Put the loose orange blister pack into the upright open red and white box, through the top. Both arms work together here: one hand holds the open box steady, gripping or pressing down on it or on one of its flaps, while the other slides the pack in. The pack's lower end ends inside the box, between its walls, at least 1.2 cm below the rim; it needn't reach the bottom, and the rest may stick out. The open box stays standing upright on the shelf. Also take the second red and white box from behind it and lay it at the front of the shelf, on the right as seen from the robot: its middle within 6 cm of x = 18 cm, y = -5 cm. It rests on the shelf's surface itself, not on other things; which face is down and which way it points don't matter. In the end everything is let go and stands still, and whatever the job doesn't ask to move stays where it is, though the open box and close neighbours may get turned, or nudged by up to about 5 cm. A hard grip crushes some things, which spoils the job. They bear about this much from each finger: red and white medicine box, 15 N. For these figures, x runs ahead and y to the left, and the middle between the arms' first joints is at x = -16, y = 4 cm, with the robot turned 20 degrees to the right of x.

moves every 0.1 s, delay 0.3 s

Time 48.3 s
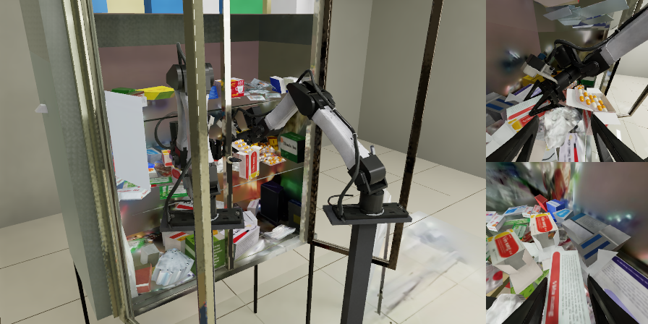C522 R465622588406534500501501600053 L475603556563507578578498437070

R502500498
R501500498
hold
hold
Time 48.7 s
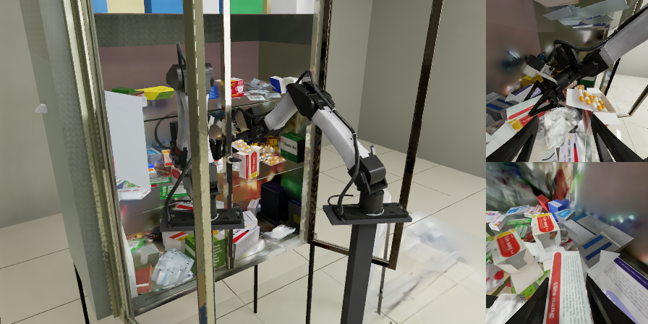C522 R465622587406534499499501600050 L475603556563507578578498437070

hold
R502501501
R502501501
hold
